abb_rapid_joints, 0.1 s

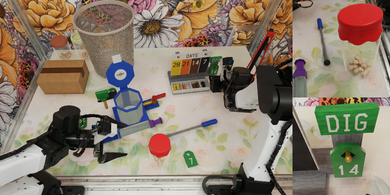R joints -6 114 44 45 -13 -2, 482 -319 62, 90 12 -41, 11 -99 -6, 50. L joints -28 57 12 11 50 35, 152 75 125, 11 -93 -34, -99 -7 -14, 95. Camera -123 -23 721, 60 3 -80, 0 -100 -3
T_ROB_R: MoveAbsJ [-5.7,114.0,43.9,44.7,-12.9,-1.9], vmax, fine, tool0;
T_ROB_R: g_MoveTo 49.8;
T_ROB_L: MoveAbsJ [-28.5,56.5,12.2,11.4,49.9,34.7], vmax, fine, tool0;
T_ROB_L: g_MoveTo 94.9;

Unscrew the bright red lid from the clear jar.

T_ROB_R: MoveAbsJ [-2.5,96.1,39.5,13.9,-15.2,12.0], vmax, fine, tool0;
T_ROB_R: g_MoveTo 49.1;
T_ROB_L: g_MoveTo 95.3;
